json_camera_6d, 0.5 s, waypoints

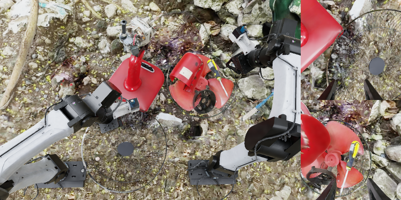R 311 -143 776, -32 -7 95, 84 -49 25, 51. L -115 66 755, 32 18 93, 32 90 -29, 45. Camera 883, 6 -32 -95
{"right": {"position": [0.311, -0.143, 0.776], "rotation": [-0.444, -0.870, -0.215, 0.837, -0.488, 0.246], "gripper": 0.051}, "left": {"position": [-0.115, 0.066, 0.755], "rotation": [0.894, -0.387, -0.228, 0.318, 0.903, -0.287], "gripper": 0.045}}

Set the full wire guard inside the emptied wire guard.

{"right": {"position": [0.308, -0.169, 0.811], "rotation": [-0.565, -0.775, -0.285, 0.715, -0.632, 0.300], "gripper": 0.044}, "left": {"position": [-0.028, 0.062, 0.761], "rotation": [0.916, -0.234, -0.325, 0.151, 0.954, -0.260], "gripper": 0.040}}
